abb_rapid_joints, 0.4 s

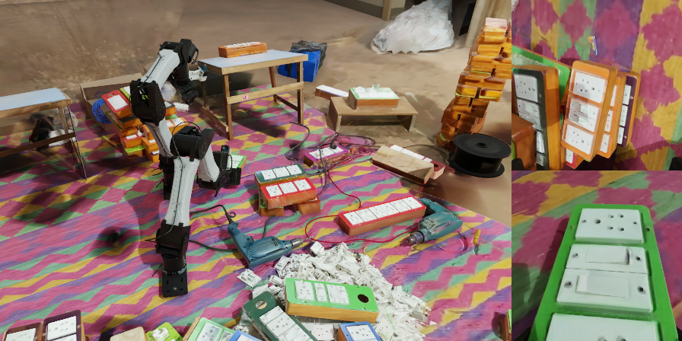R joints 63 125 54 46 -6 -2, 220 252 32, 30 86 -42, 94 -34 -2, 83. L joints 63 66 85 -82 -14 39, 72 456 296, -1 51 -86, 45 -77 -46, 95. Camera 82 -1110 906, 15 83 -54, 98 -18 0
T_ROB_R: MoveAbsJ [63.3,125.3,54.4,46.1,-6.5,-2.0], vmax, fine, tool0;
T_ROB_R: g_MoveTo 83.0;
T_ROB_L: MoveAbsJ [62.6,65.7,85.0,-81.8,-13.8,39.1], vmax, fine, tool0;
T_ROB_L: g_MoveTo 94.6;

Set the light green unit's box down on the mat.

T_ROB_R: MoveAbsJ [63.5,126.6,52.7,51.1,-2.8,-0.8], vmax, fine, tool0;
T_ROB_R: g_MoveTo 94.6;
